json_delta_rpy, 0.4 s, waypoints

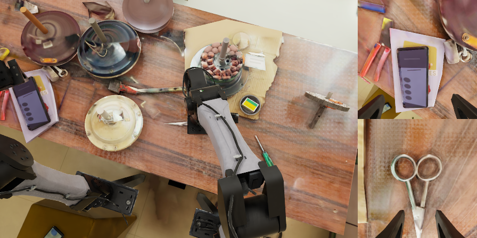R 299 -23 20, -3 -1 -100, -96 -28 4, 45. L 233 535 124, 15 13 -98, 66 -75 0, 92. Camera 156 0 760, 19 5 -98, 29 -96 0

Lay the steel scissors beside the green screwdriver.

{"right": {"position": {"x": 1.3, "y": 3.0, "z": -9.0}, "rotation": {"roll": 0.7, "pitch": -1.5, "yaw": 0.0}, "grip": 0.50}, "left": {"position": {"x": -0.1, "y": -0.2, "z": -0.1}, "rotation": {"roll": -0.1, "pitch": 0.1, "yaw": 0.0}}}
